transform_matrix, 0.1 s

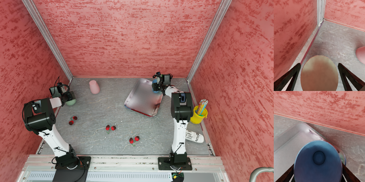R 587 -243 86, 74 22 -64, 30 -95 2, 79. L 462 486 79, 71 26 -66, 35 -94 1, 94. Camera -147 -69 895, 63 0 -77, 1 -100 1
right matrix: 0.602 0.300 0.740 0.587 0.208 -0.954 0.217 -0.243 0.771 0.023 -0.637 0.086; gripper: 0.079
left matrix: 0.614 0.352 0.707 0.462 0.236 -0.936 0.261 0.486 0.753 0.007 -0.657 0.079; gripper: 0.094

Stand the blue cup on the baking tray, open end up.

right gripper: 0.071
left matrix: 0.614 0.343 0.710 0.463 0.233 -0.939 0.252 0.485 0.754 0.010 -0.657 0.079; gripper: 0.091
